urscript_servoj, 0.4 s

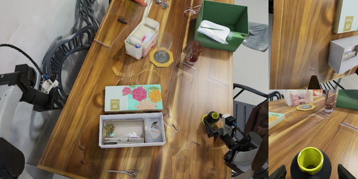R joints -40 110 17 63 -57 -25, 322 -397 49, 90 34 -27, 35 -94 -1, 82. L joints 8 113 100 -80 26 8, 369 287 151, 0 -43 -90, 1 -90 43, 0. Camera 79 -26 897, 44 -1 -90, -3 -100 -1
servoj([-0.6969, 1.9209, 0.2998, 1.1062, -0.9965, -0.4383]) # right
rq_move(31) # right
servoj([0.1356, 1.9740, 1.7421, -1.4002, 0.4500, 0.1429]) # left
rq_move(255) # left

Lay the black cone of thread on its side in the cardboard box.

servoj([-0.6853, 1.9463, 0.2951, 1.1478, -0.9689, -0.4349]) # right
rq_move(141) # right
